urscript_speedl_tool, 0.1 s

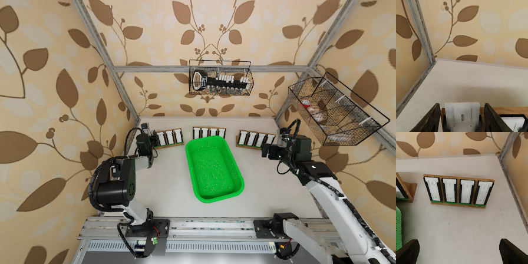R 370 564 362, 7 63 78, 100 0 -9, 94. L -305 645 529, -18 23 96, 98 1 18, 52. Camera 792, -1 77 63, 100 1 0

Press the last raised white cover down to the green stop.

speedl(in_tool([0.000, 0.000, 0.000, 0.00, 0.00, 0.00]), a=5) # right
rq_move(0) # right
speedl(in_tool([0.125, -0.001, -0.009, 0.10, -0.48, 0.00]), a=5) # left
rq_move(113) # left
